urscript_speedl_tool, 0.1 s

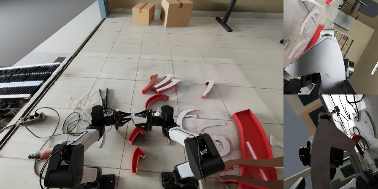R -25 662 395, -99 10 11, 4 89 -45, 69. L -72 657 415, 94 12 30, -4 -88 48, 29. Camera 854, 1 74 67, 100 -1 0

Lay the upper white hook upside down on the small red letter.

speedl(in_tool([-0.013, -0.002, 0.028, 0.00, 0.00, 0.00]), a=5) # right
rq_move(68) # right
speedl(in_tool([0.000, 0.000, 0.000, 0.00, 0.00, 0.00]), a=5) # left
rq_move(188) # left
